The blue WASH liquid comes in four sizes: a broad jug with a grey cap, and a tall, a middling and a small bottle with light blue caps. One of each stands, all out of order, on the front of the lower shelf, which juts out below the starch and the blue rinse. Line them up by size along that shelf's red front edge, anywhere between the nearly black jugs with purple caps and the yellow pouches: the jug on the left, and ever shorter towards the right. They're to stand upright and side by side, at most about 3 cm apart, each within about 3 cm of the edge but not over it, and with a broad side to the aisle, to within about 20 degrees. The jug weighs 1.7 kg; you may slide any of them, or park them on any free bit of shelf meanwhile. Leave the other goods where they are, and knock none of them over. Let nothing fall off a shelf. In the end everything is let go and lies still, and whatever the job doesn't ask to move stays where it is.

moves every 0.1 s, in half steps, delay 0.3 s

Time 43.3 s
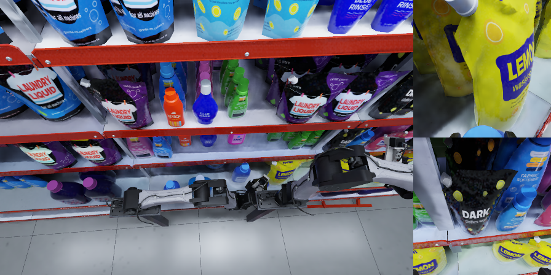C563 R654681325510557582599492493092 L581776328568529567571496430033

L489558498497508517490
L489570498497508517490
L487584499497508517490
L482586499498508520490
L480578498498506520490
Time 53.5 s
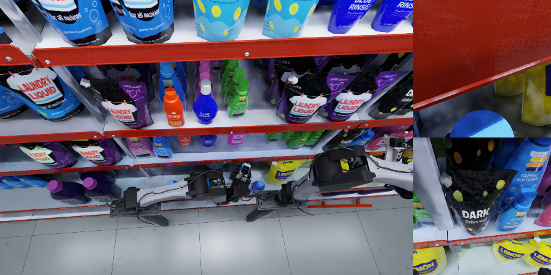C563 R654681325510557582599492493092 L555762345542515590590503457040

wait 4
L491502492
L482502487499498502490
L459502471499496502490
L437504457500492504490
L416506449500488504490
L412508440501488503490
L416506442500490500490
L410504448500488500490
L404504454502486501490
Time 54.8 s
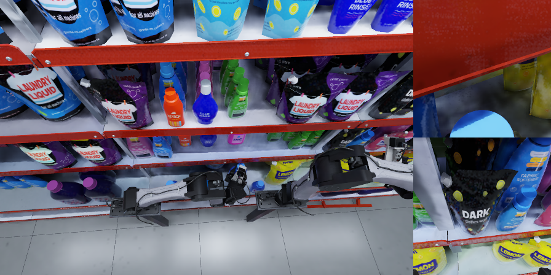C563 R654681325510557582599492493092 L546762340538516591591507460040

L416504465502486501490
L420510470503486502490
L419516472502488504490
L424522475503488507490
L429530478504488509490
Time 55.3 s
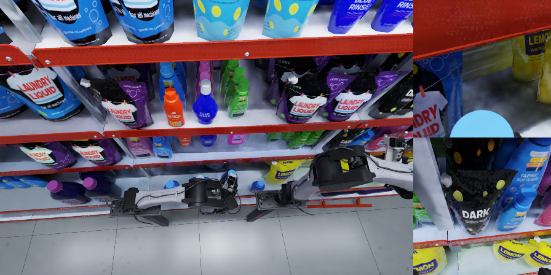C563 R654681325510557582599492493092 L535761332536516592593505463040

L443534486504490509490
L447542491503492511490
L448542494503492514490
L448544494504492516490
L448544494503492518490
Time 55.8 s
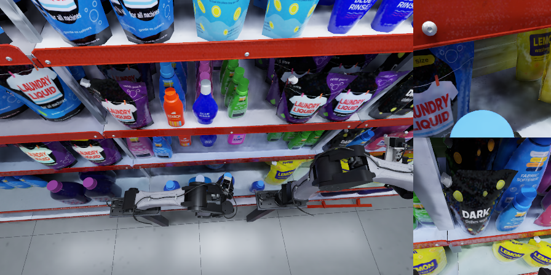C563 R654681325510557582599492493092 L531760329535514593594501465040

L448544494505494519490
L449544495505494519490
L450544493505494519490
L449560495503496523490
L453572497502498524490
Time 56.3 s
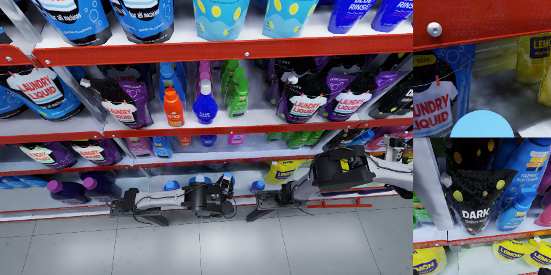C563 R654681325510557582599492493092 L530760329534514593594499466040

L460566501502500524490
L471552501501500522490
L483536501500502519530
L483536501500502519530
L483538501499502521527
